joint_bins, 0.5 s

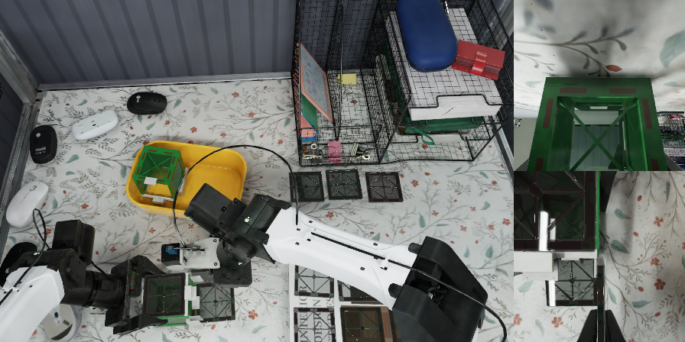R joints 55 114 91 -50 -11 -35, 228 81 83, -1 34 -94, 100 3 0, 6. L joints 2 78 37 -51 44 -87, 186 188 61, 0 -72 -70, 100 0 -1, 77. Camera -5 11 864, 49 -1 -87, -5 -100 -1

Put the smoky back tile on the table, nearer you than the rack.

119 103 121 102 149 141 0 128 128 128 128 128 128 101
